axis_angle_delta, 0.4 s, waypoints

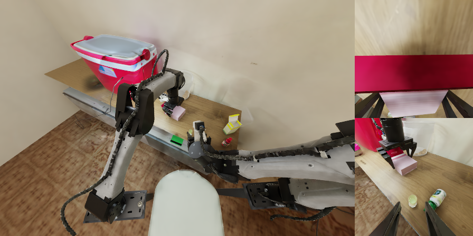R 263 -9 64, 90 16 -40, 18 -98 0, 46. L 448 78 23, 2 -5 -100, 79 -61 5, 93. Camera 38 92 511, 58 -5 -81, -5 -100 3

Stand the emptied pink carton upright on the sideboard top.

right position: 0.0 0.0 -0.1; rotation: 0.05 0.92 0.38 0.3; gripper: 4.5
left position: 0.2 0.0 -0.3; rotation: -0.35 -0.75 -0.57 1.3
